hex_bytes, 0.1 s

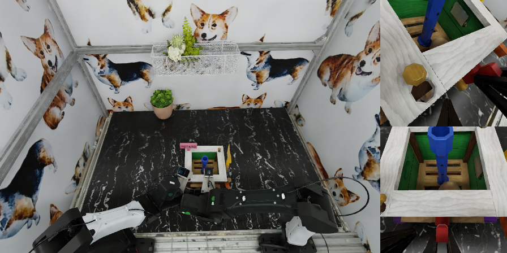R 54 777 321, -2 69 72, 100 3 -1, 11. L 2 805 319, 67 59 45, 73 -40 -56, 0. Camera 891, -1 76 64, 100 1 0

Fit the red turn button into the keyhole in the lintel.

8067F07FF813805812BFB800800800800800800FFF
